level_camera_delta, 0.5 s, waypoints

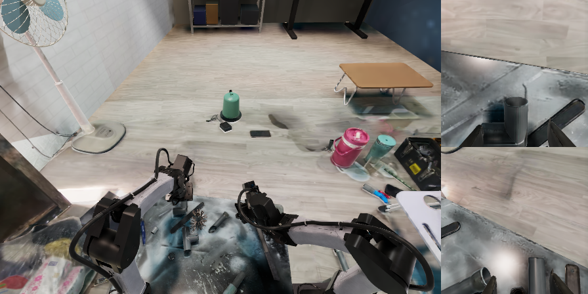R 84 770 404, -42 58 70, 90 17 40, 42. L -161 784 440, -1 97 26, 100 0 6, 52. Camera 848, 0 73 68, 100 0 0

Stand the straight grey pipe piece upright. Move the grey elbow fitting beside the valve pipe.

R509514505498506498499 L500500500500500500499
